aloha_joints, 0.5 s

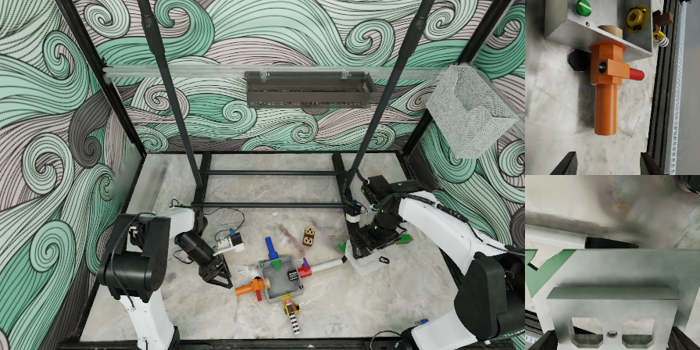R joints 13 94 71 -76 -4 -13, 249 -239 123, -14 5 -99, 40 -91 -11, 75. L joints -6 109 57 -69 43 67, 192 166 57, -46 -64 -62, -68 -20 70, 45. Camera -52 74 844, 63 -1 -78, -1 -100 1
[-0.104, 1.911, 1.000, -1.207, 0.748, 1.173, 0.47, 0.220, 1.640, 1.248, -1.330, -0.078, -0.226, 0.78]

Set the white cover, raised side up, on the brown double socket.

[-0.104, 1.911, 1.000, -1.207, 0.748, 1.173, 0.46, 0.342, 1.788, 1.362, -1.234, -0.039, -0.550, 0.35]
